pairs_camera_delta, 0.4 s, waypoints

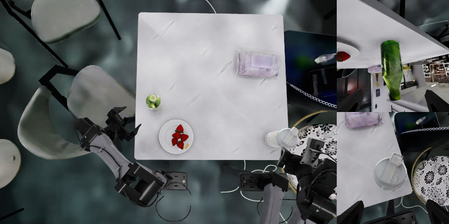R 463 151 890, 19 -46 87, 96 26 -7, 91. L -154 23 1014, 54 -46 70, -64 -77 -1, 91. Camera 1136, -1 -14 -99

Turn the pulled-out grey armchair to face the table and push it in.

R: position x=-10 y=+6 z=+1 rotation rx=-1.5 ry=-1.8 rz=-2.3 grip=+1 | L: position x=-44 y=+32 z=+4 rotation rx=-4.2 ry=-14.3 rz=+3.2 grip=+1
